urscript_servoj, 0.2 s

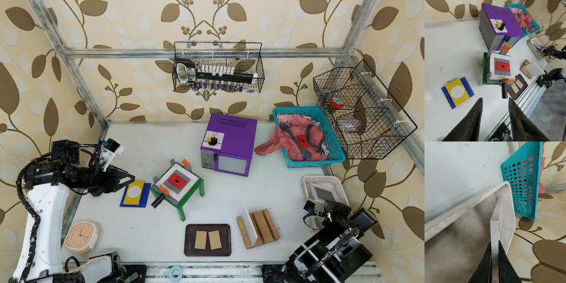R joints -59 74 19 12 -40 -109, 243 -491 59, 84 -13 -53, 48 -29 83, 7. L joints 13 66 77 -80 44 33, 242 240 283, 41 -62 -67, -56 -75 34, 40. Camera -123 -40 907, 63 1 -78, 0 -100 -1
servoj([-1.0269, 1.2971, 0.3275, 0.2160, -0.7048, -1.9101]) # right
rq_move(236) # right
servoj([0.2238, 1.1604, 1.3447, -1.3907, 0.7717, 0.5685]) # left
rq_move(147) # left

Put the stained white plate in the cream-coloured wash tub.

servoj([-1.0269, 1.2971, 0.3275, 0.2169, -0.7045, -1.9103]) # right
rq_move(255) # right
